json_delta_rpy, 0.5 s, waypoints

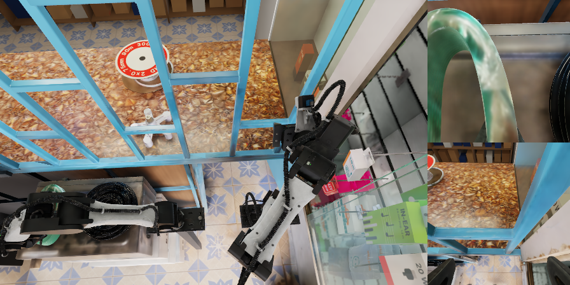R 191 -210 338, 84 1 -54, 2 -100 1, 94. L 62 621 -7, 59 5 -81, 1 -100 -5, 16. Camera -163 27 933, 46 -1 -89, -6 -100 -2

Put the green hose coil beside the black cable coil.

{"right": {"position": {"x": 0.0, "y": 0.1, "z": 0.2}}, "left": {"position": {"x": 1.4, "y": -10.1, "z": -22.0}, "rotation": {"roll": -3.5, "pitch": -1.4, "yaw": 0.0}, "grip": 0.00}}
